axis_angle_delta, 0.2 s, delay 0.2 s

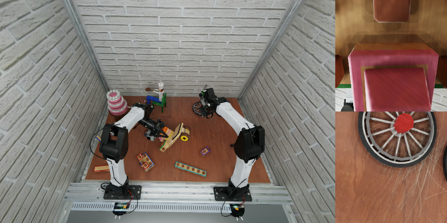R 473 -202 152, 49 -10 -86, 30 -91 28, 55. L 270 65 186, -35 -86 -38, 93 -26 -27, 31. Camera -115 67 889, 62 0 -79, 1 -100 1

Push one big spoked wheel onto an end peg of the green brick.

right position: 6.9 -0.2 -2.8; rotation: 0.92 -0.08 -0.40 13.8; gripper: 4.9
left position: 0.7 -4.4 4.1; rotation: -0.97 0.14 -0.19 9.9; gripper: 0.0
